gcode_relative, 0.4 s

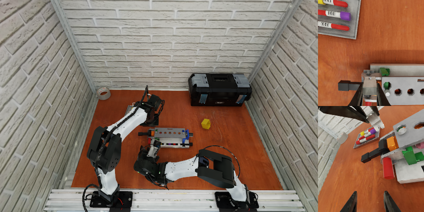R 238 154 72, 88 29 -38, 3 -83 -56, 38. L 372 127 120, 33 -3 -94, -1 -100 3, 19. Camera -118 80 895, 62 0 -78, 0 -100 1

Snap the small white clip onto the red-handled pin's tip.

T1 G91 G1 X0.0 Y0.0 Z0.0 A0.1 B0.0 C-0.1 S38.2
T2 G91 G1 X-0.5 Y-0.4 Z-0.6 A0.0 B-0.1 C0.0 S0.0
